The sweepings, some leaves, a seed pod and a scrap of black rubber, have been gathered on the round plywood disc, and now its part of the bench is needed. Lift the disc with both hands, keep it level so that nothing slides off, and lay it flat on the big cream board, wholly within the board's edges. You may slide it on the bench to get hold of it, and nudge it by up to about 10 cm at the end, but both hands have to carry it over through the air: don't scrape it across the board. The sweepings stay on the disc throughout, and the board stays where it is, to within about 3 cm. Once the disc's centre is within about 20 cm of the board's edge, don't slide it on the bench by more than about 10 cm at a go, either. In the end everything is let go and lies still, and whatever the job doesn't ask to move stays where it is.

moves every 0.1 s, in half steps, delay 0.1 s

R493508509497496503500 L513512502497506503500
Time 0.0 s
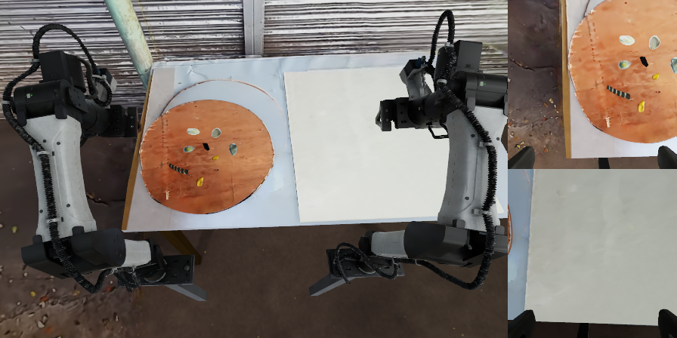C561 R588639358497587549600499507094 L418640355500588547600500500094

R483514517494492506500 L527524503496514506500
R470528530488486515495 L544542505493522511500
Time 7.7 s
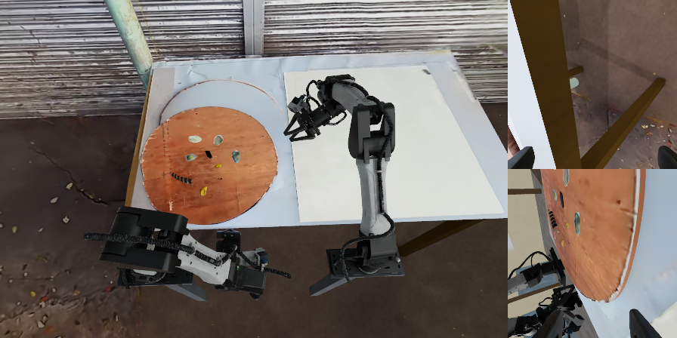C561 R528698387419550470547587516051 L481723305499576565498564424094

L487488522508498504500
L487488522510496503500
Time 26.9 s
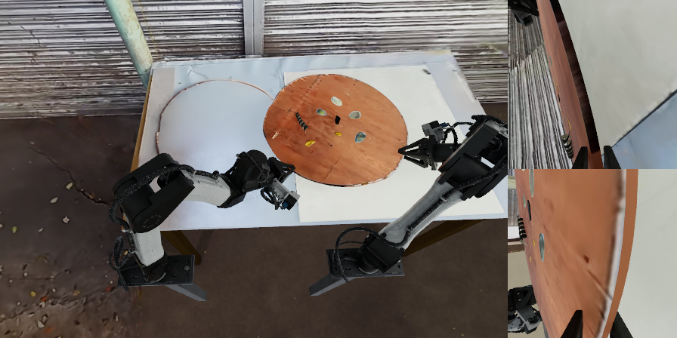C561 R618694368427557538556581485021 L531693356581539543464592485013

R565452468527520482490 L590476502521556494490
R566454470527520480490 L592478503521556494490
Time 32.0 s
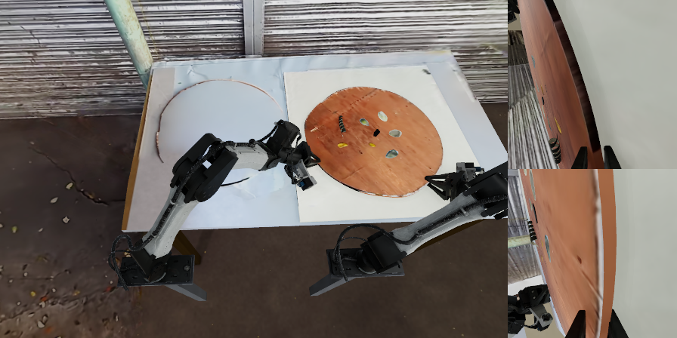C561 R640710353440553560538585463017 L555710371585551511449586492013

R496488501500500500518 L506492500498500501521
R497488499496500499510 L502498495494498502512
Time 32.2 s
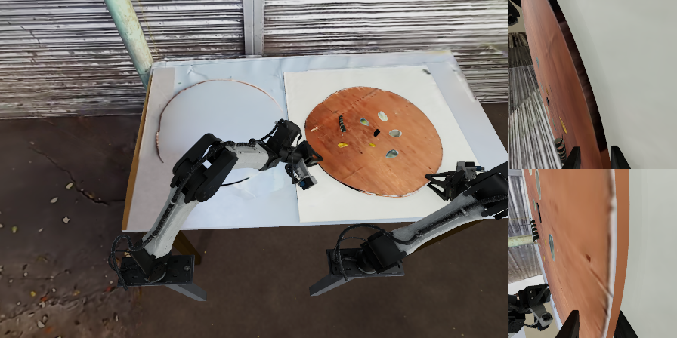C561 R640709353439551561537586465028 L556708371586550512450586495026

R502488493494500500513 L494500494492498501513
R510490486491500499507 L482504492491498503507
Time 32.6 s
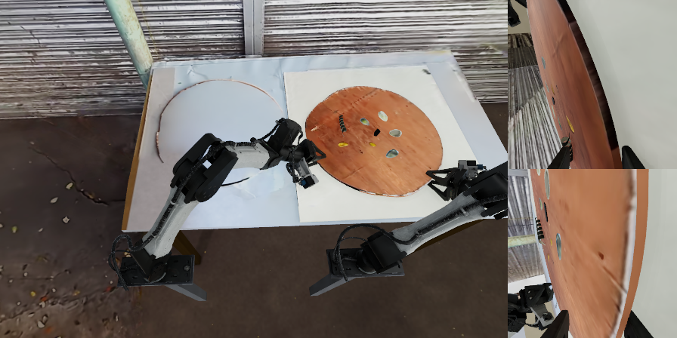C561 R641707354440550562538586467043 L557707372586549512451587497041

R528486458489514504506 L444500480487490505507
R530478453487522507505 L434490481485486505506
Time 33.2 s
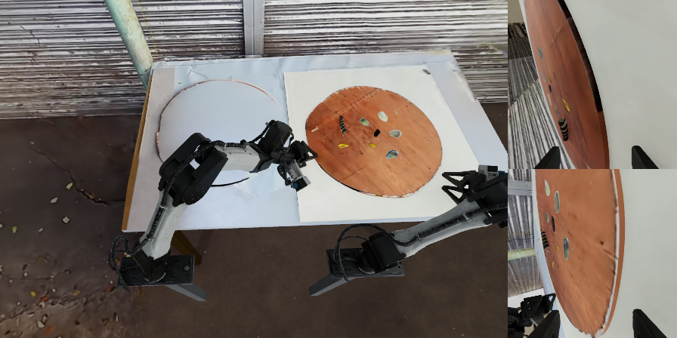C561 R649700348450552570538585464057 L547705370582553519447584494056

R502418476487528517505 L471374491490486491506
R501434480487524517500 L479382488490488489500
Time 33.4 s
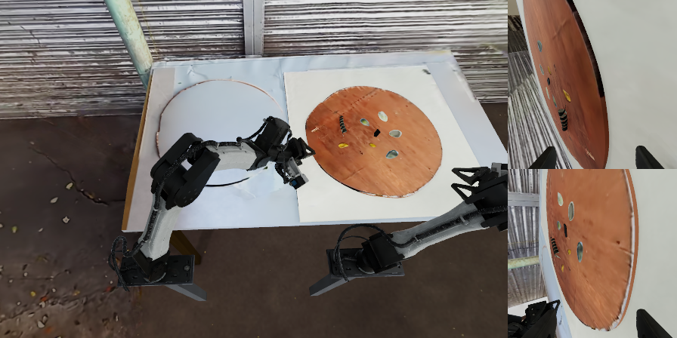C561 R651692346455552573537585462062 L544699370581555522445583492061

R499460485487518517500 L485416488488492490500
R497480486486514515500 L490440489488494490500
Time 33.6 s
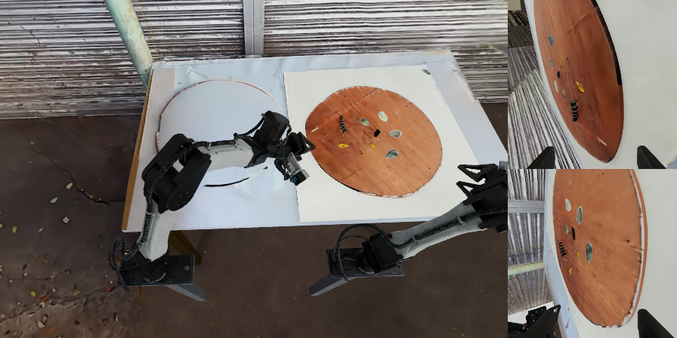C561 R651687346457551575534585461063 L543694370580555524446583491063

R495492487486510515500 L494446489489496487500
R497496486488510513500 L499440492490498484500
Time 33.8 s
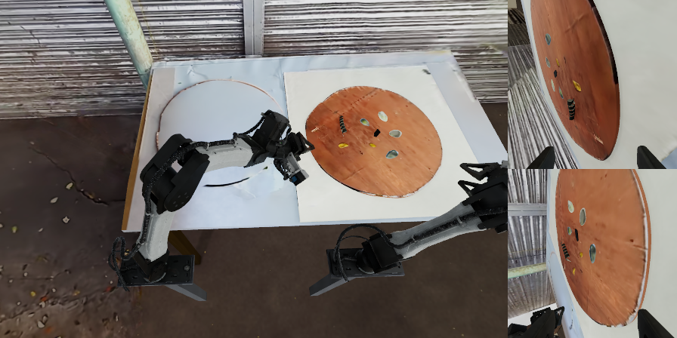C561 R651686346458551575532586460063 L542694370579557524444582489063

R497496486489508510500 L499438492492498484500
R498496488489508510500 L501438491492498484500
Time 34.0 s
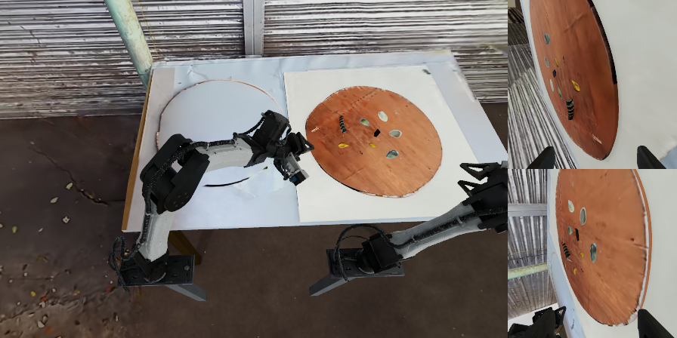C561 R651686346457551575531586459063 L542694370579557524444582488063

R498498488490506508500 L501440491495500485500
R497498491491504505500 L501454491495502487500
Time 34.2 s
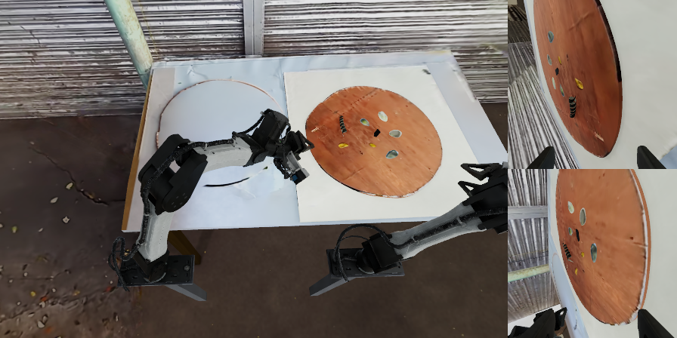C561 R651685345458551575529586458063 L542691370580555525446583487063

R497502492492502503500 L501476491495502491500
R498506494494500502500 L502498493495502498500
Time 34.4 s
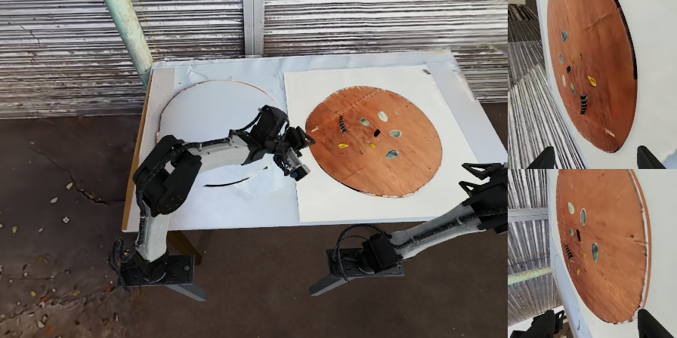C561 R651684345458551575527586456063 L542686370582552524450585486063

R499508496 L502508495
R499506496 L501510496
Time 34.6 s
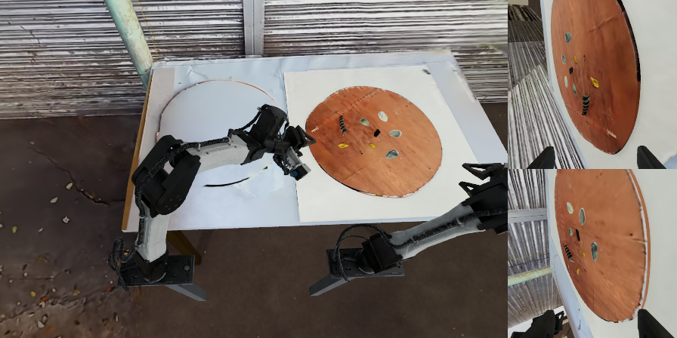C561 R651684344458552574526585455063 L542685369582552524451586485063

R499506498 L499510498
R500504500 L499510498
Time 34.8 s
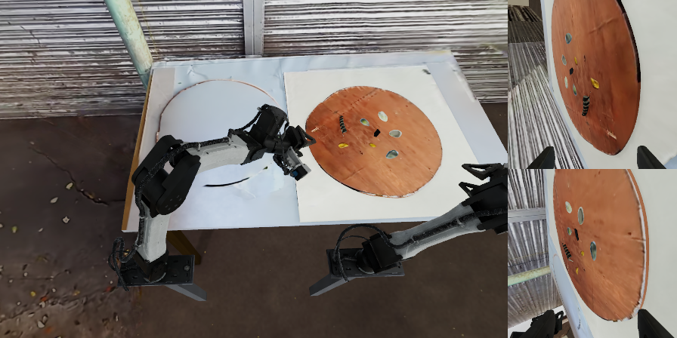C561 R651685344458553574526585454063 L542685369583551523451586485063

R500504500 L499508498
L499510498
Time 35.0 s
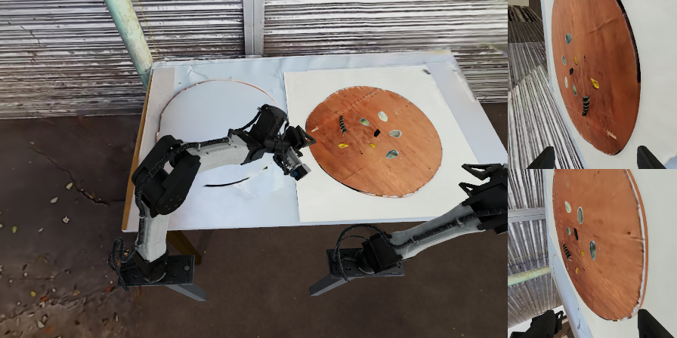C561 R651685344458553574526585454063 L542685369583551523451586485063

L499508498
L500508500
L500506500
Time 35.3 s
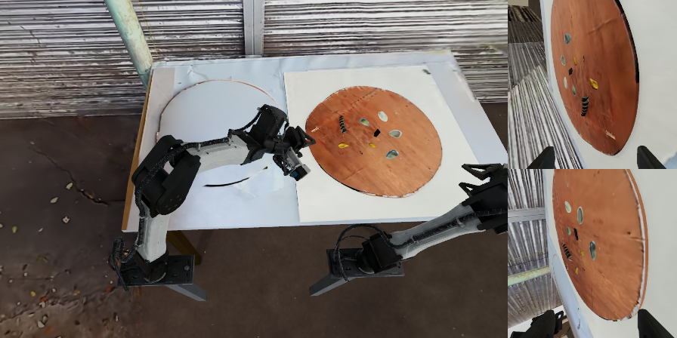C561 R651685344458553574526585454063 L542686369582552523451586485063

L500506500
L500506500
L500504500
L500504500
L500504500
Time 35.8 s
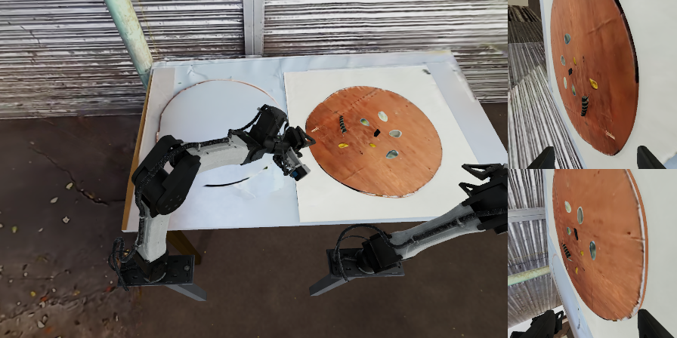C561 R651685344458553574527585454063 L542686369582552523451586485063

L500504500
L500504500
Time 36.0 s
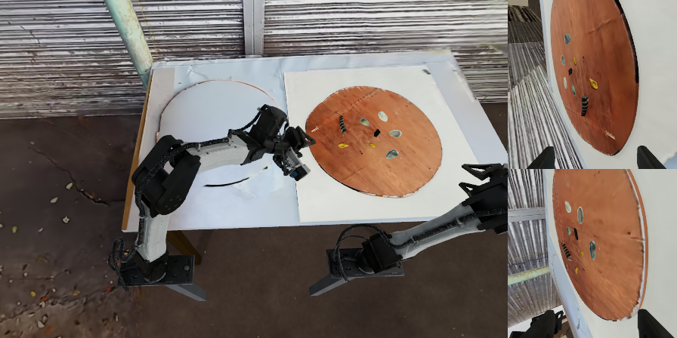C561 R651685344458553574527585455063 L542686369582552523451586485063

L500504500
L500504500
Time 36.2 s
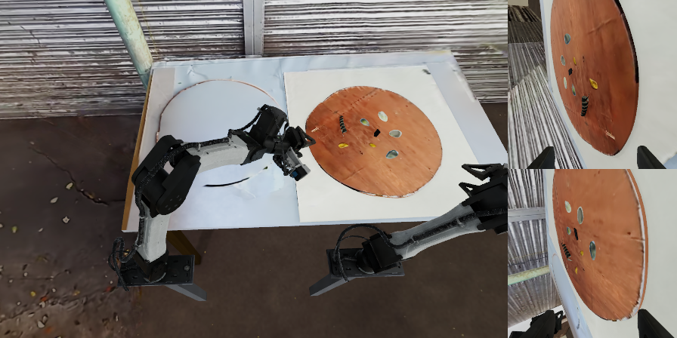C561 R651685344458553574527585455063 L542686369582552523451586485063

hold
hold
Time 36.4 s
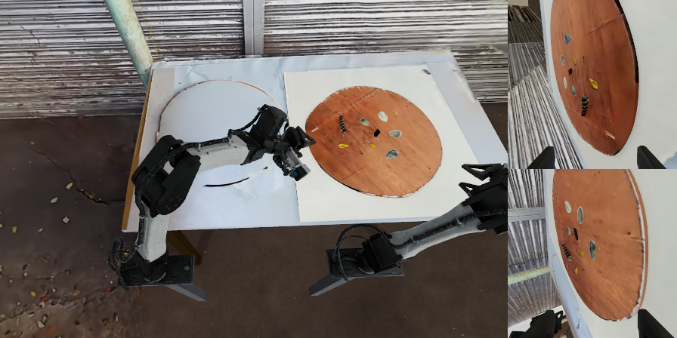C561 R651685344458553574527585455063 L542686369582552523451586485063

hold
hold
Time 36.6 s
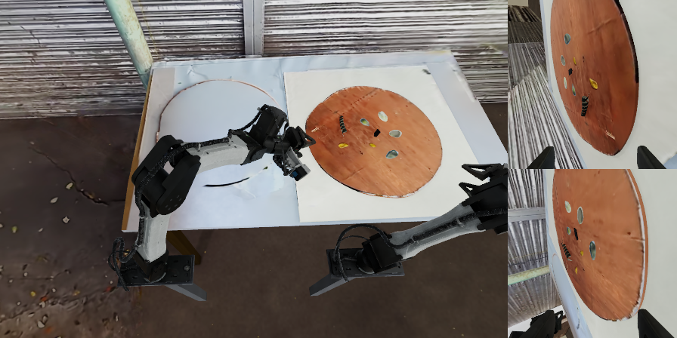C561 R651685344458553574527585455063 L542686369582552523451586485063

hold
hold
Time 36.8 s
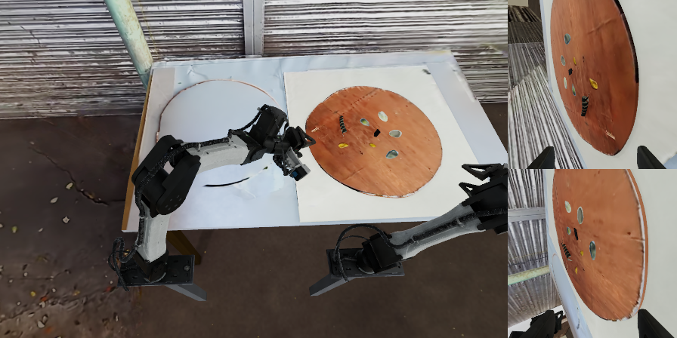C561 R651685344458553574527585455063 L542686369582552523450586485063

hold
hold
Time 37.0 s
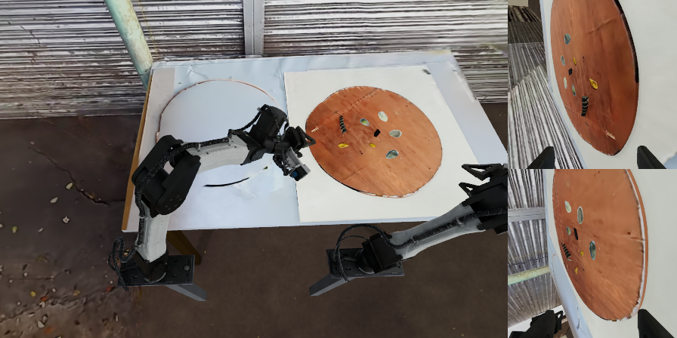C561 R651685344458553574527585455063 L542686369582552523450586485063

done
